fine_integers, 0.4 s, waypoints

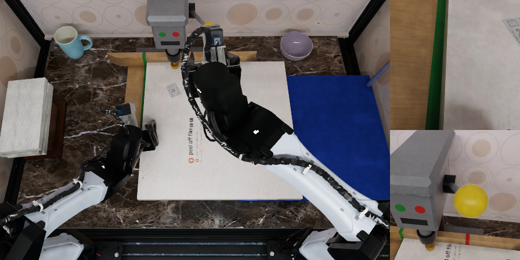R 391 -34 402, 95 14 -28, 14 -99 0, 63. L 353 147 124, 83 -15 -53, 1 -96 28, 61. Camera -6 -15 942, 39 1 -92, 0 -100 -1
39080,-3450,40248,-24391,-1727,-18294,6262,35276,14668,12427,25435,2087,13670,6087

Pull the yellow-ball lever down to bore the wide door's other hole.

39224,-4686,40610,-24658,-1125,-18804,6160,35286,14661,12443,25407,2067,13684,6016
